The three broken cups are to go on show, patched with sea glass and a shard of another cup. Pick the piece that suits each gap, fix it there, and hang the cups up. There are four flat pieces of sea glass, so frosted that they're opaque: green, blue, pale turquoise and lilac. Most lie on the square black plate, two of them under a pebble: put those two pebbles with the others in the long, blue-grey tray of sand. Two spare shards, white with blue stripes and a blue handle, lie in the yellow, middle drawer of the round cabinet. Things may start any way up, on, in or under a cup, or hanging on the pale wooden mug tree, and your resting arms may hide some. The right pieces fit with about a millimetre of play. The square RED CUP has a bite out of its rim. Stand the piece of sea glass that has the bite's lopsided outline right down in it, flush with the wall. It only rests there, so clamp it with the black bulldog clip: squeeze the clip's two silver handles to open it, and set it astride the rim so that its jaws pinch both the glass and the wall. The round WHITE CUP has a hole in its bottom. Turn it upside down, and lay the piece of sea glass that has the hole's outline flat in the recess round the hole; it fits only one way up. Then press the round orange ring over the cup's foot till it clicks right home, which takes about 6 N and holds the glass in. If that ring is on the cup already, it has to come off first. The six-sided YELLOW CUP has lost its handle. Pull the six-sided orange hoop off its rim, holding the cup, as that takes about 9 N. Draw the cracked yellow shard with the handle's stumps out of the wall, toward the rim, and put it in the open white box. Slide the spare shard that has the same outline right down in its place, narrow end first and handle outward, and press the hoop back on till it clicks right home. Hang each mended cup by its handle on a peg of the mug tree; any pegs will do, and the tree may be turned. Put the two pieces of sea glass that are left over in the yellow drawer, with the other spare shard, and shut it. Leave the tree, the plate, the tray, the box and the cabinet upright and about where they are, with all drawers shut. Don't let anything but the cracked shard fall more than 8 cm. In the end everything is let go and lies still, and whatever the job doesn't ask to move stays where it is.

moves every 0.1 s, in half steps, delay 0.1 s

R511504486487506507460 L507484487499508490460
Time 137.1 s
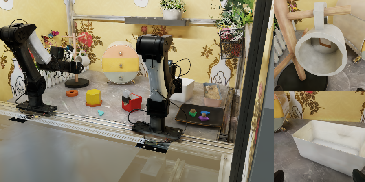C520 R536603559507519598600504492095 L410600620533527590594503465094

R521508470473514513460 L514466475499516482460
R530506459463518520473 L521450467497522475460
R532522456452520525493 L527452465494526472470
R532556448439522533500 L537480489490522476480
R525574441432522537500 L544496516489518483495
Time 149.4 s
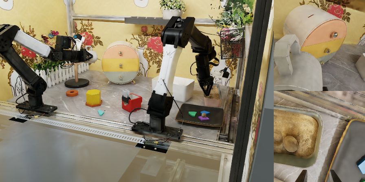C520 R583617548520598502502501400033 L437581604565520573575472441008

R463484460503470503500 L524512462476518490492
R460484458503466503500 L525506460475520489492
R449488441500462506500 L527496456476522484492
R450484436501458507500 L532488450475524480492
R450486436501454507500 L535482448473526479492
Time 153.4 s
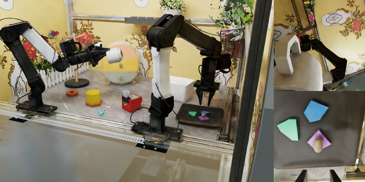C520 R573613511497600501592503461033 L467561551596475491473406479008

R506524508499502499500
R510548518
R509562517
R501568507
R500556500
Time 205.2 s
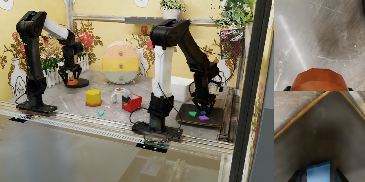C520 R579631528522597515552502414036 L406616597499600501562500578067

R497504500499500501487
R497504497499500501494
R497504497499500501494
R496502499499500501494
R496504499499500501504
R497502497
R493476499
R490450501
R458428517497496506500
R429406537500494506500
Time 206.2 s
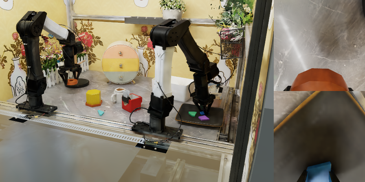C520 R576629527519598511552500415029 L406616597499600501562500578067

R417414547503492506500
R412436537501496510500
R415458528499500513500
R443468517500504508500
R446462526503504506500
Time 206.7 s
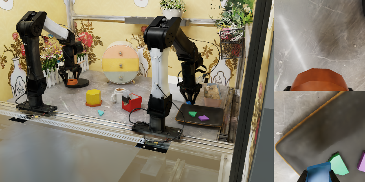C520 R559621535512599510561501421029 L406616597499600501562500578067

R443458531504504507500
R429454542506500506500
R448458533507502504500
R446462528506504506500
R439460530506504508500
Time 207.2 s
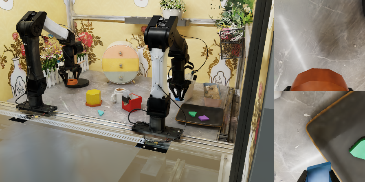C520 R549618540509599509562501422029 L406616597499600501562500578067

R424456542506500511500
R443464534506502508500
R442468530503502511500
R434472527500502511500
R418468537500498514500
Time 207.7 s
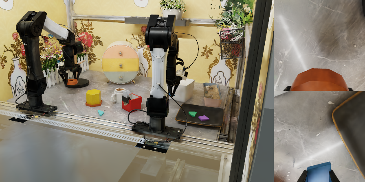C520 R537615546505600509565503424029 L406616597499600501562500578067

R438470531503502511500
R439470527501504513500
R432470528500502514500
R417466535500498514500
R435470528501500513500
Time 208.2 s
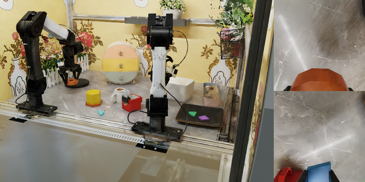C520 R523612552499600508569506428029 L406616597499600501562500578067

R438470526499502513500
R432470526499502513500
R418468534497498514500
R435472523499498513500
R438470523499500513500
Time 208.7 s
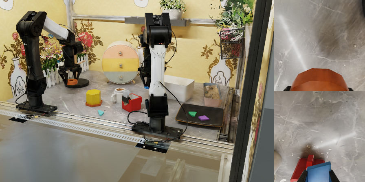C520 R510610559494600506572509431029 L406616597499600501562500578067

R432468523497500514500
R415466531499498516500
R434470521499498513500
R436472518499500513500
R431468521496500513500
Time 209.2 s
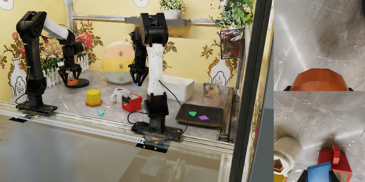C520 R498608563489599505573511433029 L406616597499600501562500578067

R415466531496498516500
R432470520497498514500
R439476513496498513500
R445478510494500511500
R441478520497498511500
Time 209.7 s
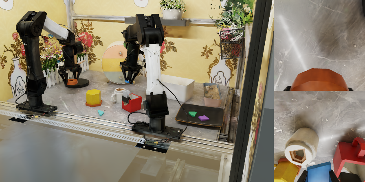C520 R487606569484599503575514435029 L406616597499600501562500578067

R442482516497498511500
R455480509496498510500
R467486504497500508500
R476492501499502507500
R479498499499502507500
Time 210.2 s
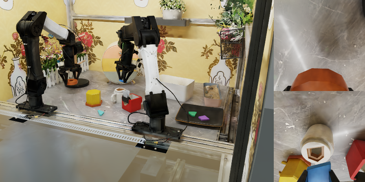C520 R480606572482598501576515436029 L406616597499600501562500578067

R479500501499502507500
R480506503499500507500
R482508501499500507500
R482506501499500507500
R483500500500500506500
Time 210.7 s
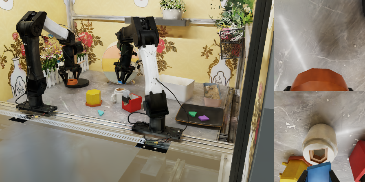C520 R478609573481598501576515436029 L406616597499600501562500578067

R484496499
R487494499
R489494497
R490492496
R490492496
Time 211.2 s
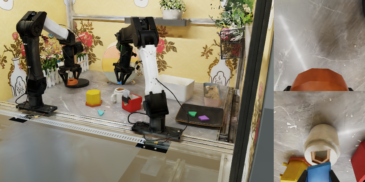C520 R477609573480598501576516437029 L406616597499600501562500578067

R493494496
R494494497
R497494497
R499494499
R500494500
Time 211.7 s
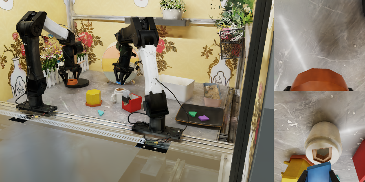C520 R476609573479598501575517436029 L406616597499600501562500578067

R500494500
R500494500
R500494500
R500494500
R500494500
R500494500
R501496501
R501496501
R500494503
R500496503
R500496503
R500496503
R500496503
R500496503
R500504506
R500514506
R500522508501498501500
R501532510
R503532506
R503530500
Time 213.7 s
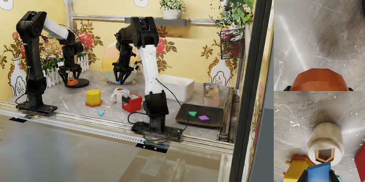C520 R476610574478597502575519437029 L406616597499600501562500578067

R503528497
R503526497
R504526496
R504526496
R503530497
R501532499
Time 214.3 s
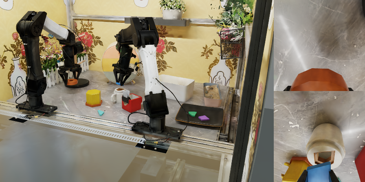C520 R476611573478598502576518437029 L406616597499600501562500578067

R501528501
R501522501
R501516501
R503512500
R506512500499500499500
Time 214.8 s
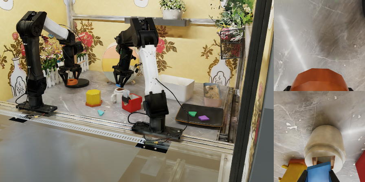C520 R476613574478597502576519437029 L406616597499600501562500578067

R508512500500500497500
R511512500500500494500
R511508503501502493500
R510506504508502483500
R511508503513502473500
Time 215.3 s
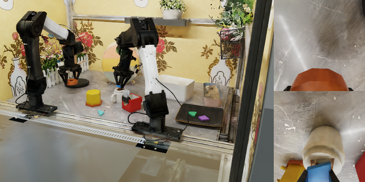C520 R477615574479598502576518438029 L406616597499600501562500578067

R511506503513502476500
R507500501508502483500
R508500500506504492500
R508500500504504493500
R508500500503504494514
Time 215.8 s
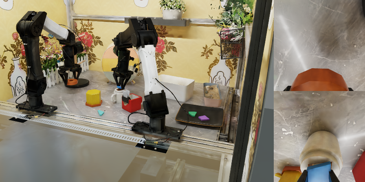C520 R477615574487599506578514439029 L406616597499600501562500578067

R508500500503504494511
R506498500503504494507
R501494501
R497492503
R496492501
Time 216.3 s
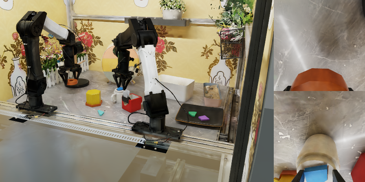C520 R478616574491599507578512438040 L406616597499600501562500578067

R496492501
R497492503
R496474499
R493458496
R490442493
R490434493
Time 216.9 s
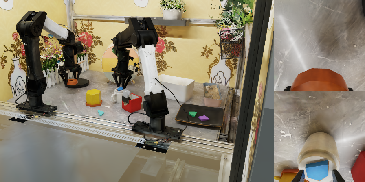C520 R477611574490599509578514438040 L406616597499600501562500578067

R496454490
R501476490
R504492487493500499500
R501496493
R500496497
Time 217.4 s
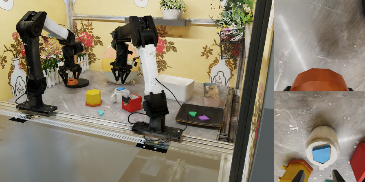C520 R477607573490599508578513438040 L406616597499600501562500578067

hold
hold
R500504497
R501506499
R500506500
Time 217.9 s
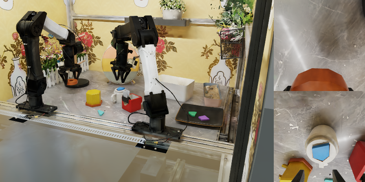C520 R477606572490599508578513438040 L406616597499600501562500578067

R499506501
R497506500
R497508500
R500508500
R500506500
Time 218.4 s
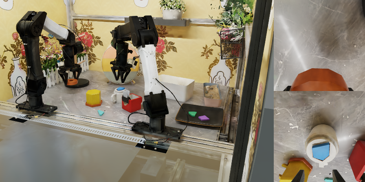C520 R476606572490599507578513438040 L406616597499600501562500578067

hold
hold
hold
R513514513501500501467
R525526525501500501467
R537538537500500500484
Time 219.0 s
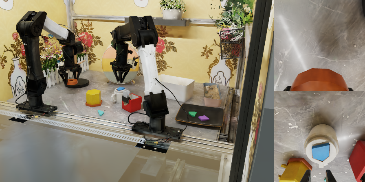C520 R477607573489599507577513438005 L406616597499600501562500578067

R544548541
R527536527
R511516514
R500502506504494501500
hold
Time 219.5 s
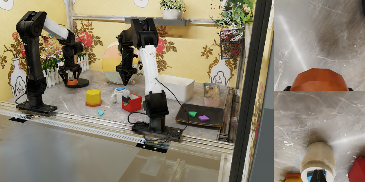C520 R483613579490599506576512437004 L406616597499600501562500578067

hold
hold
hold
hold
R500502500
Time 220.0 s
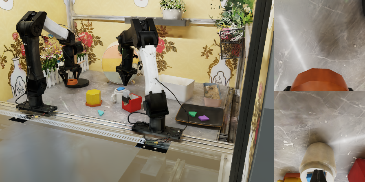C520 R483614578490599506577512438004 L406616597499600501562500578067

R500506500
R500512500
R497514500
R497508503
R499502504
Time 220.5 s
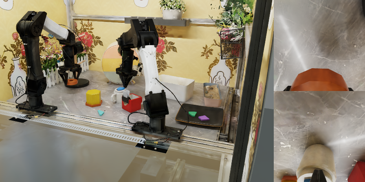C520 R483617578490599506578512438004 L406616597499600501562500578067

hold
hold
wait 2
R497498497
R494498494
R492498492
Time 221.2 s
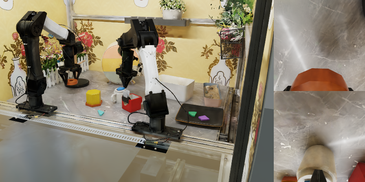C520 R483617578489599507578512438004 L406616597499600501562500578067

R489498492
R489494492
R486494489
R487494490
R490494490
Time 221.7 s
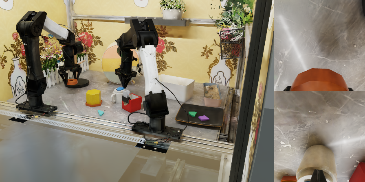C520 R481617578489599507578513439004 L406616597499600501562500578067

R493494493
R496496493
R496494493
R496494493
R500484497
R506474503
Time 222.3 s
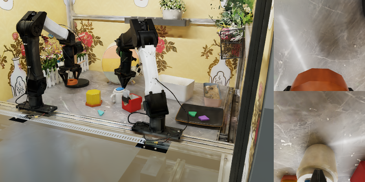C520 R481617577489599507578513439004 L406616597499600501562500578067

R499468496500502500537
R489466492503502500537
R483468489503502500520
R484472493
R492478494
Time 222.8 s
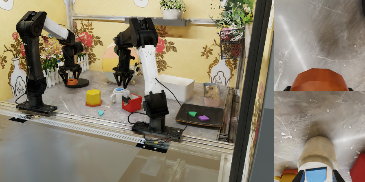C520 R478614574489599506578512439040 L406616597499600501562500578067

R496480496
R493480496
R492478494
R492480494
R494482492
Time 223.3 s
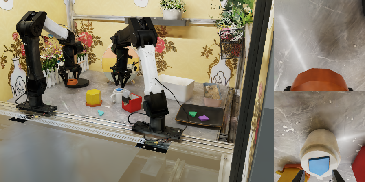C520 R475613572489599506578512439040 L406616597499600501562500578067

R499486496
R504488499
R508492500
R508492500
R508492500
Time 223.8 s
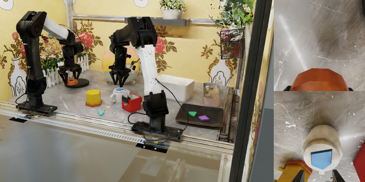C520 R474612571489599506578513438040 L406616597499600501562500578067

R508492503
R508494503
R507496504
R504496504
R503496503
R501496504
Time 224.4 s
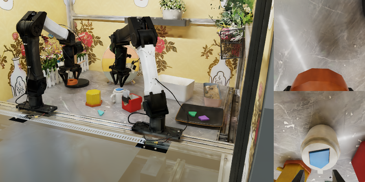C520 R475611571490599506578512438040 L406616597499600501562500578067

R500496503
hold
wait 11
R527498487500512497524 L528492491500512500490
R552496473500524494524 L554484483497524500490
R571496463499530493513 L569480479497530500490
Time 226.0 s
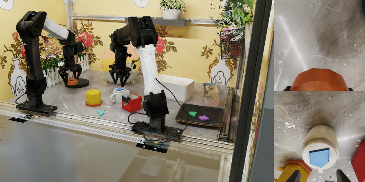C520 R479609569491599508574512434063 L411615595500600501568499574067

R581500459497536492500 L575478479497532500490
R582508460496538490500 L572480473493532501490
R579514458494536489500 L568482472493530501490
R581514456494538489500 L571482472493532501490
R582512455494538489500 L571484469490532501490
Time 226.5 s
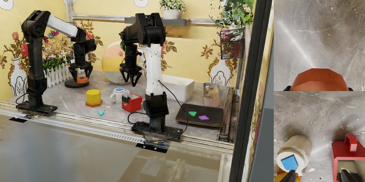C520 R494607562497599510558510419064 L427611591500600500582500557067

R579512455494538489500 L571486469490532501490
R581514453494538489500 L571490469490534501490
R582518449492538489500 L571492466492536503490
R581520448492536489500 L568492469492534503490
R581520448490536487500 L571494469493534501490
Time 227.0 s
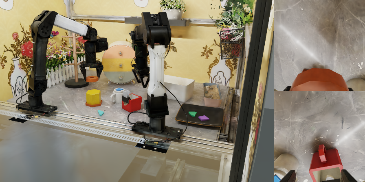C520 R508606556504599510539508408064 L441609587499600498592501540067

R582522446489536489500 L571498469492534503490
R579522449489536489500 L566500467492534503490
R581524445489536489500 L569502467490536501490
R579526443489536489500 L568504466490536501490
R576526443490534490500 L568506469492536503490
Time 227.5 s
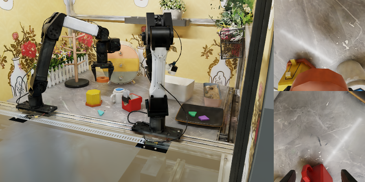C520 R526607547511599506513505401064 L458609582499600496599502517067

R578526445490534490500 L568508466492536503490
R578528445490534490500 L568510466492538503490
R575528450490534490500 L564510467492536503490
R575530450492534489500 L555510470493532504490
R576532452492534489500 L545512472492528506490
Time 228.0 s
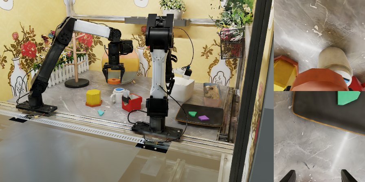C520 R540609539516599501492502400064 L471610578498600494600501497067

R575532453493532490500 L537510475492526506490
R576534455493532490500 L520510480493518504490
R571536458493528490500 L504508484494512506490
R564536459493526490500 L496504487494506506490
R551534466493520493500 L497504492496504504490
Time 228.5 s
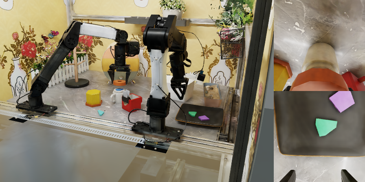C520 R556613530522597495467503406064 L476610575496600493599503487067

R538540473493512496500 L500506492
R528544480492508497500 L500508492
R520548480490504499500 L501506493
R517544483492502500500 L501504496
R514540483492502500500 L501500496
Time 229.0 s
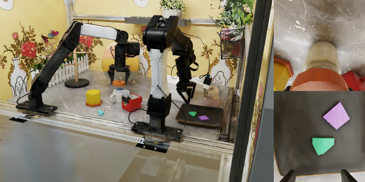C520 R561616528524597494460504408064 L476611575495600492599504486067

R513538484490500501500
R511540483490500501500
R508542480490500501500
R506538480490500501500
R503532483490500501500
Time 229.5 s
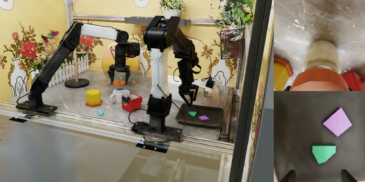C520 R563619527524597494458505409064 L476611574495599491599504486067

R501528487490498501500
R499528484489498503500
R499528484489498503500
R497526483489498503500
R497522486492498503500
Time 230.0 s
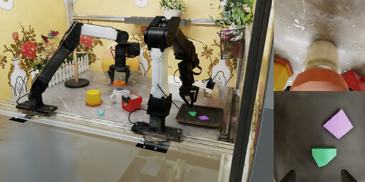C520 R563622526524597491459502409064 L476611574495599491599504486067

R499510493
R500504497
hold
hold
hold
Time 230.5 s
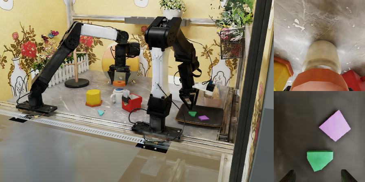C520 R563622526524597490459501409064 L476611574495599491599504486067

R506522494 L500504500500500497490
R511542489497500503500 L500512497499500496490
R510538490 L500518494497500494490
R508518500 L501516493497498492490
R510510510 L507502496500498489490
R508516508 L510490501500498489490
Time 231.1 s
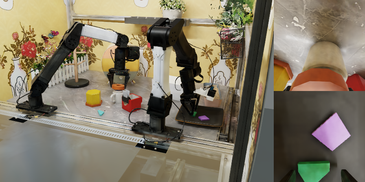C520 R565628523523597488459498409064 L475616573494599489599504486067

R507522504 L510488501501500490490
R504522501 L507488501501500493490
R504512504 L506488503501500493490
R504506504 L504488501501500493490
R501506501 L503490503
